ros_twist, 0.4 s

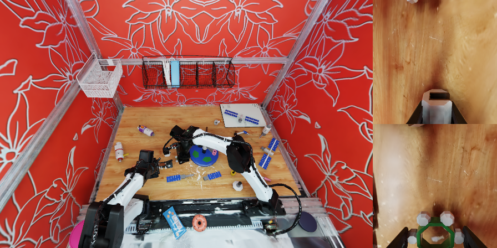R 274 117 37, -6 27 -96, 99 14 -2, 66. L 228 254 30, 52 -15 -84, -85 -17 -50, 31. Camera -148 96 863, 64 -2 -77, -3 -100 1

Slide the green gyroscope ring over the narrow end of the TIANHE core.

right_twist: {linear: {x: 0.001, y: -0.002, z: 0.000}, angular: {x: 0.00, y: 0.00, z: 0.00}}
right_gripper: {position: 0.025}
left_twist: {linear: {x: 0.000, y: 0.000, z: 0.000}, angular: {x: 0.00, y: 0.00, z: 0.00}}
left_gripper: {position: 0.000}
